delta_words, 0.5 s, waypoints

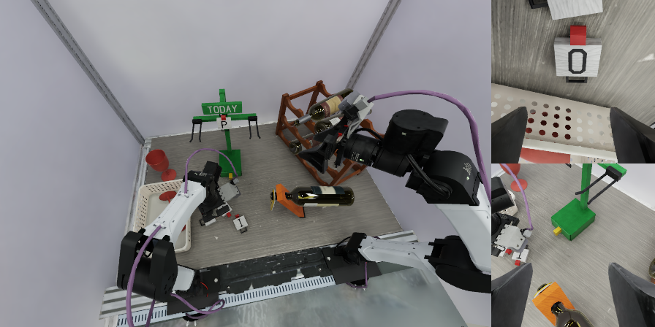R 167 382 303, -73 27 63, 65 0 76, 69. L -161 735 247, 3 100 5, 45 3 -89, 72. Camera 824, 0 84 54, 100 1 0

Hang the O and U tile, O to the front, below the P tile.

R right 0 open 1 L left 5 down 21 near 10 tipnear 3 cw 1 tipleft 2 close 1
